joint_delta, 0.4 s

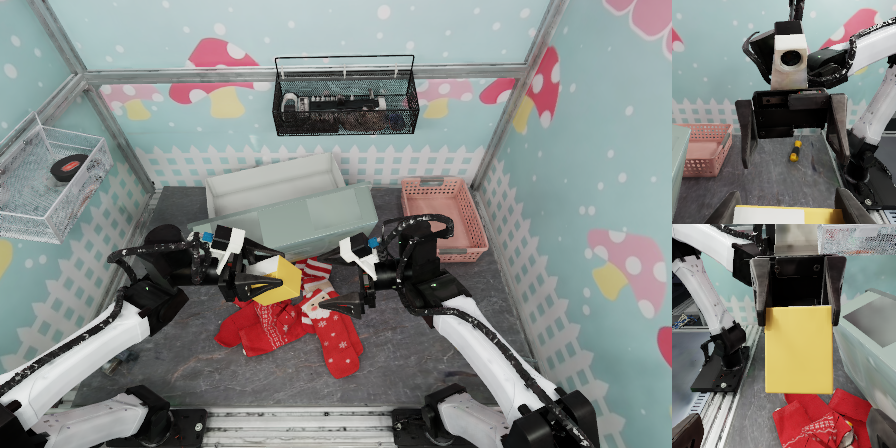R joints 20 63 46 -5 -72 -19, 199 -61 307, -6 99 -11, 100 5 -5, 93. L joints -29 64 43 21 62 0, 209 30 337, 1 -100 1, -100 -1 2, 53. Camera -120 -78 881, 62 0 -78, 0 -100 0

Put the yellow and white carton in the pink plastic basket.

R595547449735620614501 L500500500500500500493
